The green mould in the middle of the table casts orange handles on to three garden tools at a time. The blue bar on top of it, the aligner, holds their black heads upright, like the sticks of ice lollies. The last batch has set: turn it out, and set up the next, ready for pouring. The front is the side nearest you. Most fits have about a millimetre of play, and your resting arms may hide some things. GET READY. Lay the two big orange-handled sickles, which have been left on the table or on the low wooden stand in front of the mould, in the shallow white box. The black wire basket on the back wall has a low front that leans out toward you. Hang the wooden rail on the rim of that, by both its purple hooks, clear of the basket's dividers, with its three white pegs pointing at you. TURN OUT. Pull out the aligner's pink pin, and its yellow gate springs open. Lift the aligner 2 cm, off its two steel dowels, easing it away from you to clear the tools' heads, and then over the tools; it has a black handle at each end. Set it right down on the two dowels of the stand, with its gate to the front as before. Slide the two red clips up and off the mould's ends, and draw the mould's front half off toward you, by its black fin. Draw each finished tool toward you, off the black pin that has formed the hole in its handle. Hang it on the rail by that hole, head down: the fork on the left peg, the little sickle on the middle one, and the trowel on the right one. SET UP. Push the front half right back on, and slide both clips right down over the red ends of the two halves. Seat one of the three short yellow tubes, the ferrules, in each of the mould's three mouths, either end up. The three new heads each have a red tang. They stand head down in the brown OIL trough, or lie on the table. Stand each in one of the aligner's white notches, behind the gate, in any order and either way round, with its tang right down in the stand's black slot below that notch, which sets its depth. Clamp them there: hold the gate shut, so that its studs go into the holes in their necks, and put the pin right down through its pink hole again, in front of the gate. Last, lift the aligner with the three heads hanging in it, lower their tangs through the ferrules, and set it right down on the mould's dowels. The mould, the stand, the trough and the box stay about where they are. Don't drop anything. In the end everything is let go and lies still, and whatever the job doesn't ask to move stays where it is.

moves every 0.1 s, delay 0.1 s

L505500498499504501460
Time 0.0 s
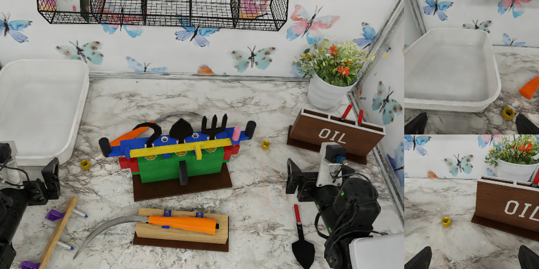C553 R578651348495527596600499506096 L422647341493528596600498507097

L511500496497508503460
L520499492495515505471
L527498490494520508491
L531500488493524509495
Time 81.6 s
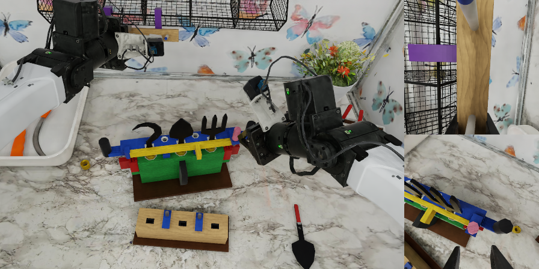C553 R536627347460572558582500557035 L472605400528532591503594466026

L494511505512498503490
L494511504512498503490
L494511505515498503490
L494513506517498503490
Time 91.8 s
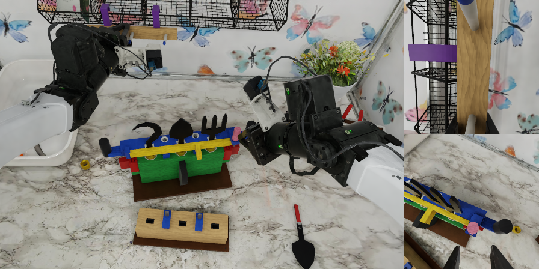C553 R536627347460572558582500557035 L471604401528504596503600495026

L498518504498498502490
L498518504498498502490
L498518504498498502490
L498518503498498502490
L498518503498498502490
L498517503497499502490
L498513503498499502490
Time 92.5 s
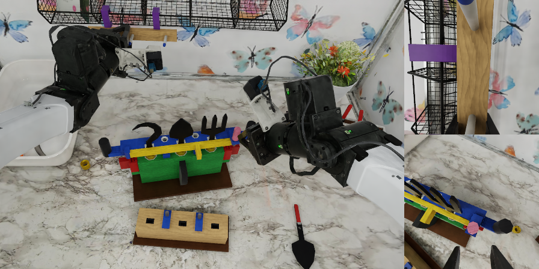C553 R536627347460572558582500557035 L471606402527504596503600495026

L498512502
L498512502
L498508501494499502490
L498505500490499502490
L498500498485499502490
L498496496482499501490
L498492493480499501490
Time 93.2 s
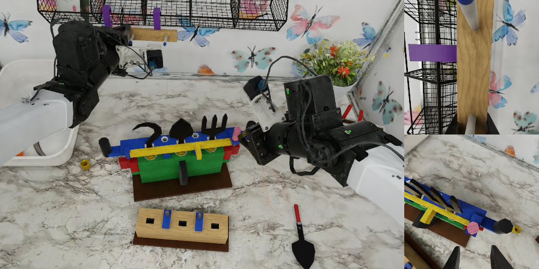C553 R536627347460572558582500557035 L471606402527511596501599488026

L497487491480499500490
L497484487481499499490
L497484484482499499490
L497487483486499499490
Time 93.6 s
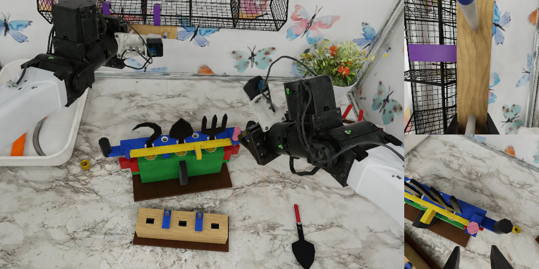C553 R536627347460572558582500557035 L471603402526528592501596471026

L497490483489499499490
L498493483491499499490
L498491482493500499490
L498484484496500499490
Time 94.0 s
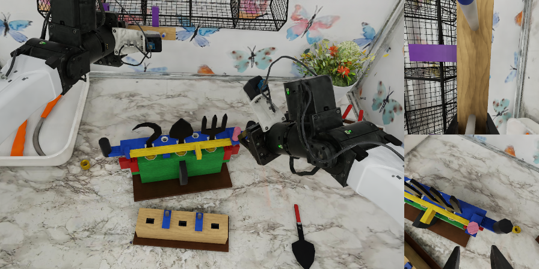C553 R536627347460572558582500557035 L470604399525538589501592460026

L498481486
L498482488
L499484491
L500483492
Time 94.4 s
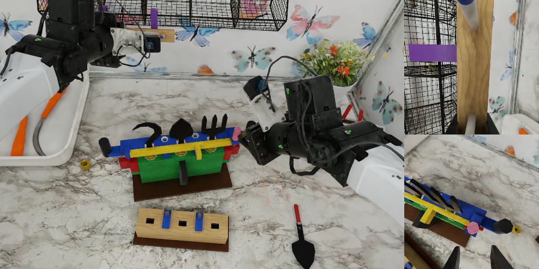C553 R536627347460572558582500557035 L469604397525541588500590457026

L500482492
L500481493
L500481493
L500481493
L500481493
L500481493
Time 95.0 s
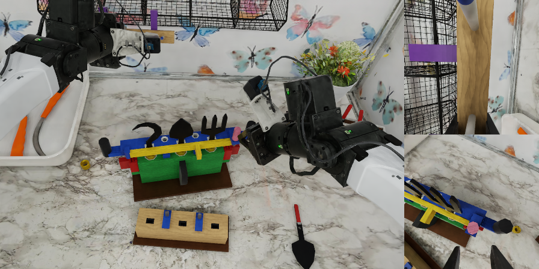C553 R536627347460572558582500557035 L469604397525542587500590456026

L500482493
L500484494
L500486495
L501487495
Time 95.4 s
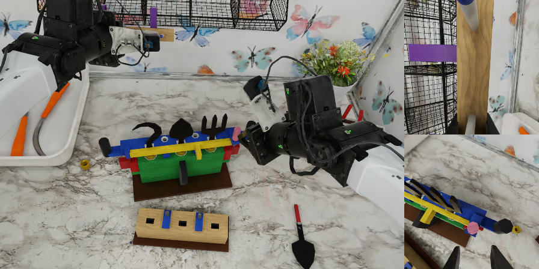C553 R536627347460572558582500557035 L469602397525541588500590457026

L500487495
L500488495
L501487495
L501487495
L501487495
L500487495
L500487495
L500488496
L501490497
L501491497
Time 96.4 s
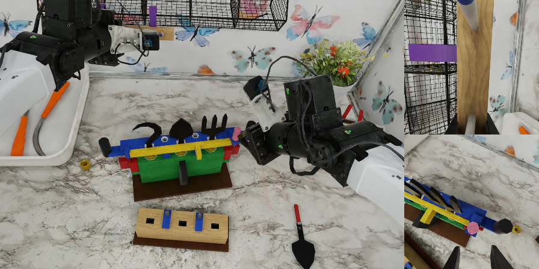C553 R536627347460572558582500557035 L469601396525541588501590457026

L501492497
L501492497
L502493500
L502494503500501498490
L502497507
L502504510
L503516512
